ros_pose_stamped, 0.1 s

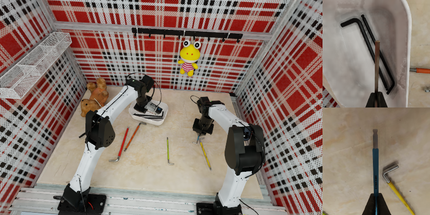R 363 -246 65, -1 0 -100, -32 -95 1, 5. L 478 78 111, 22 -9 -97, -90 37 -24, 3. Camera -53 -29 802, 63 1 -78, 6 -100 3
right_pose: {position: {x: 0.3628, y: -0.2457, z: 0.0652}, orientation: {x: 0.986, y: -0.164, z: -0.003, w: 0.003}}
right_gripper: {position: 0.0049}
left_pose: {position: {x: 0.4780, y: 0.0779, z: 0.1106}, orientation: {x: -0.552, y: 0.825, z: -0.100, w: 0.067}}
left_gripper: {position: 0.0034}

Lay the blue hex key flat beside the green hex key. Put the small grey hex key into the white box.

right_pose: {position: {x: 0.3346, y: -0.2130, z: 0.0581}, orientation: {x: 0.996, y: -0.090, z: -0.001, w: -0.001}}
right_gripper: {position: 0.0000}
left_pose: {position: {x: 0.5010, y: 0.0866, z: 0.0851}, orientation: {x: -0.593, y: 0.796, z: -0.102, w: 0.070}}
left_gripper: {position: 0.0000}
